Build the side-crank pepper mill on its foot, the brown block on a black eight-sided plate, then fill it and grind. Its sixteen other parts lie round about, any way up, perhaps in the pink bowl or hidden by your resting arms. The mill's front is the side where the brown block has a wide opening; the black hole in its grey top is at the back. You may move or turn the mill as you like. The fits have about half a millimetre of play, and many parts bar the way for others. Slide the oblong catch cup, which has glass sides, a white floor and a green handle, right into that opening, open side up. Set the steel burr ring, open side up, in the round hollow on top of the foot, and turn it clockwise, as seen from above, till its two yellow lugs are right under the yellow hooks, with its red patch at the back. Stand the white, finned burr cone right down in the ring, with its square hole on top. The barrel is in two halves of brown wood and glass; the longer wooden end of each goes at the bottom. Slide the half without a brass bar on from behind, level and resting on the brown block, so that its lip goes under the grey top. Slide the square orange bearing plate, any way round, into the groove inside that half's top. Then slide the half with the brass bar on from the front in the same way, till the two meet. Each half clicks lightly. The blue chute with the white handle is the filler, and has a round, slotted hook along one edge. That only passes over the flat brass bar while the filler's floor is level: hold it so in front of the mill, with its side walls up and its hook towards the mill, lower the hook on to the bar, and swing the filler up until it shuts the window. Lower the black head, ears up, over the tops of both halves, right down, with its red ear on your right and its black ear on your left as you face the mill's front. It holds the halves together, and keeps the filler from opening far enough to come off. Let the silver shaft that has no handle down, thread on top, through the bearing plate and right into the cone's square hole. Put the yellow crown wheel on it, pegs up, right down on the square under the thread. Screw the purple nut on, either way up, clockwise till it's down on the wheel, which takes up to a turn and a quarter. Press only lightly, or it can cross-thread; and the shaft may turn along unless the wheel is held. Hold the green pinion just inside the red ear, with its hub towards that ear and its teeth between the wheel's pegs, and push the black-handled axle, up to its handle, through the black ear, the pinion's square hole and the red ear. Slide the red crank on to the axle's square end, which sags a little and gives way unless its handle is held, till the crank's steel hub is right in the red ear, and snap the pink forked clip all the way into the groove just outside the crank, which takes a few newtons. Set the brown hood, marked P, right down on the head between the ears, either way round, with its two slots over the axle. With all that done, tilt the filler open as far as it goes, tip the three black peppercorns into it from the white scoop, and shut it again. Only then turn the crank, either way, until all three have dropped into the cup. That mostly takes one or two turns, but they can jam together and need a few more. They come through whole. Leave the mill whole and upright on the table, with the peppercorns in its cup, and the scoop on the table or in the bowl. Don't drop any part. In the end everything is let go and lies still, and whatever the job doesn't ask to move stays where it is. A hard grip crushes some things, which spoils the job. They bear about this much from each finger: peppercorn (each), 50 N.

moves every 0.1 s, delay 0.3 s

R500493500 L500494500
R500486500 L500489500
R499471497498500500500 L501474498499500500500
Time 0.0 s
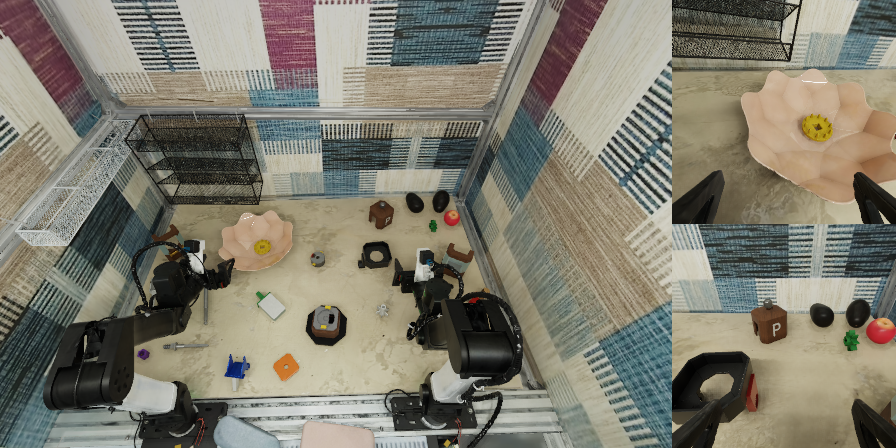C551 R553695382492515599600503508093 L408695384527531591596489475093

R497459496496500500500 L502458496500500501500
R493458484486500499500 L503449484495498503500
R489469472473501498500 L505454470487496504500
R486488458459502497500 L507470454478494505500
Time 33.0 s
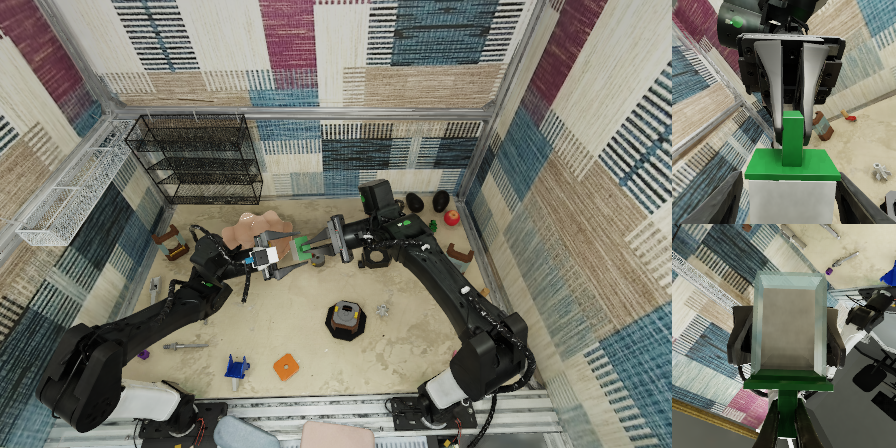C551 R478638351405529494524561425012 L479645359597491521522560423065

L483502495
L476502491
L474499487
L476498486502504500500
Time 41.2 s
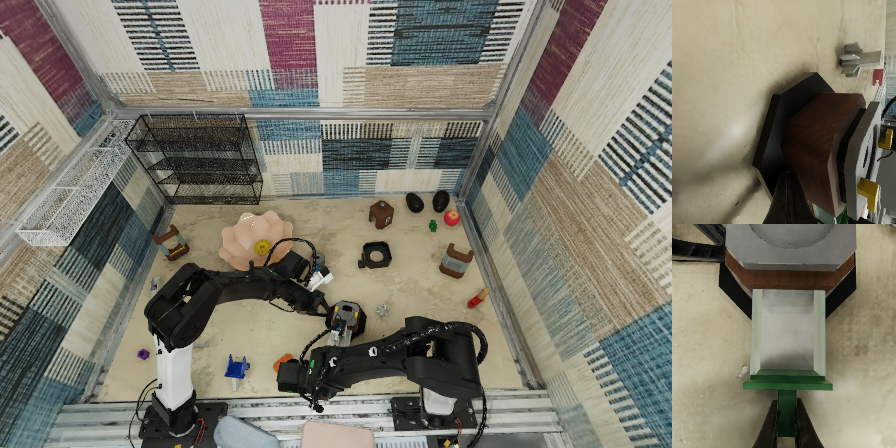C551 R497718317512585551597499478012 L493720348575564482554426460000

R499500500498500502490 L494510497498499504500
R499500500498500502490 L494510497498499504500
L494510497498499505500
L494510497498499505500
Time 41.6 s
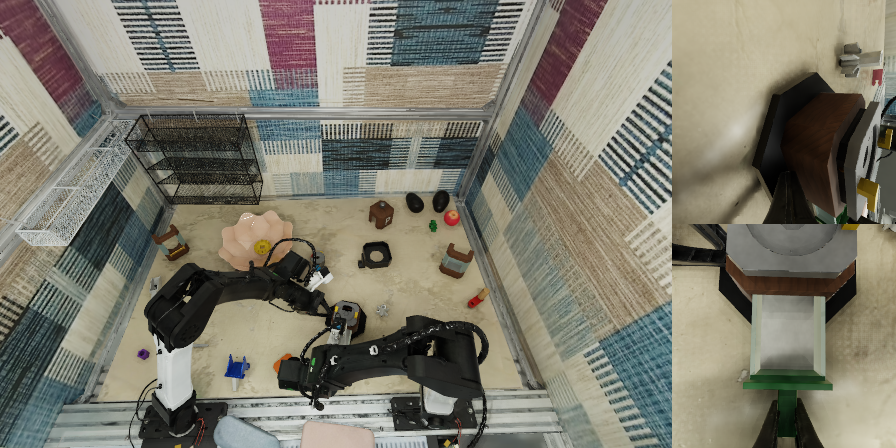C551 R497718318512585551598499478012 L493720348575563482553425460000

R498501499 L494511497498499505500
R498501499 L494510497498499504500
R499501499 L495510498499499504500
R498501499 L495510498499499504500
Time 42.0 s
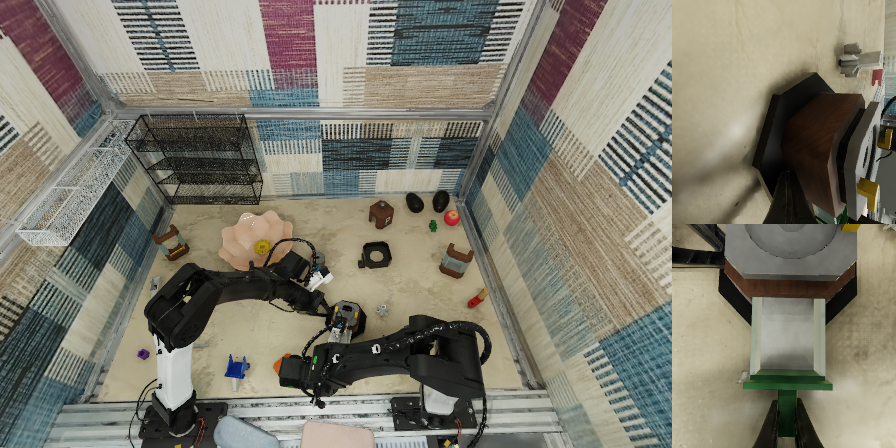C551 R497718318512586550598500478012 L493720348575563482553425460000

R498501499 L494510497499499504500
R500501504 L494510497498499504500
R501501508 L494510497498499505500
R502501514 L494510498499499505500
R503501518 L495510498499499505500
R504501521500500500490 L495510498499499505500
R505501521 L495510498499499504500
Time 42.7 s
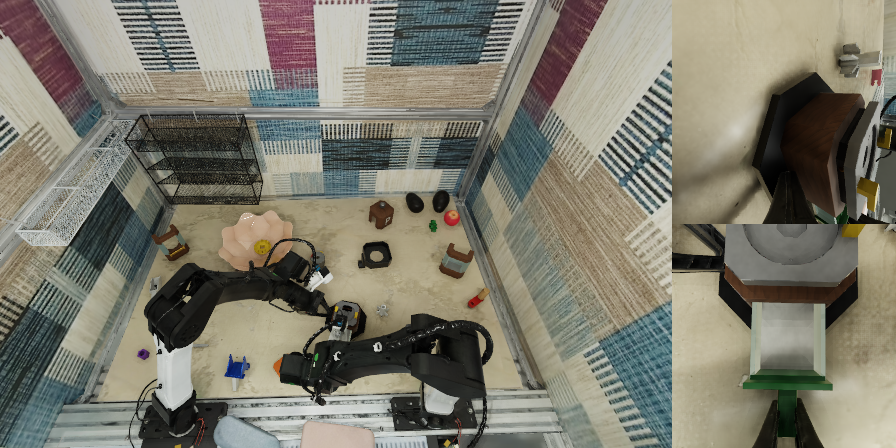C551 R498718320511586550597500478012 L493720348576563482553425460000

R504500520 L495509498499499504500
R504500519 L495510498499499505500
R503499516502500499490 L494510497499499505500
R503498514503500499490 L494510498499499505500
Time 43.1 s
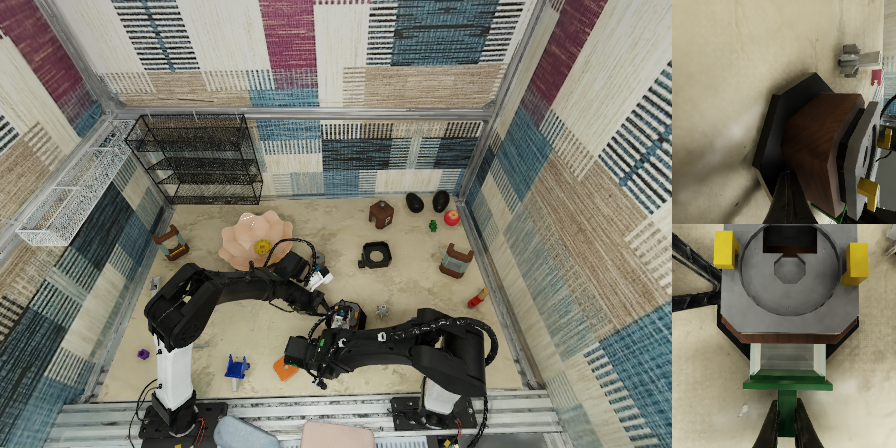C551 R499718326511587549597501477012 L493720348576563482553425460000

R502498510503500499490 L495510498499499505500
R502498508503500499490 L495509498499499505500
R501499505502500500490 L495510498499499505500
R500500503501500500490 L495509498499499504500
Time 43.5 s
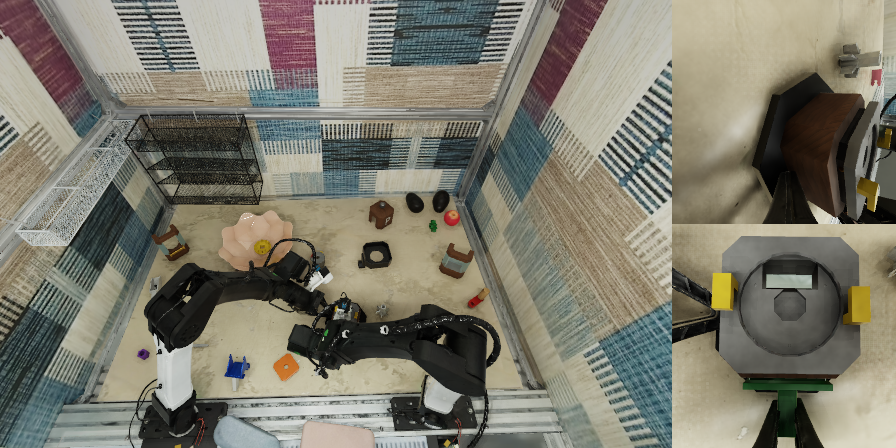C551 R500718330511587548597500477012 L493720348576563482553425460000

R500500502 L495510498499499505500
R500500502 L495510498499499505500
R500500502 L495510498499499505500
R500500502 L495510498499499505500
